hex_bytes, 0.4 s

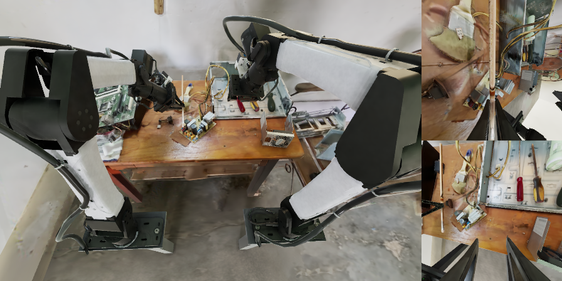R 93 389 454, -24 89 40, 97 19 16, 43. L -105 458 490, 62 72 29, 75 -66 3, 7. Camera 560, 2 81 58, 100 -2 0

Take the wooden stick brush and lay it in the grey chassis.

80C60A9119239038E59425A396C8144B67E9708FFF
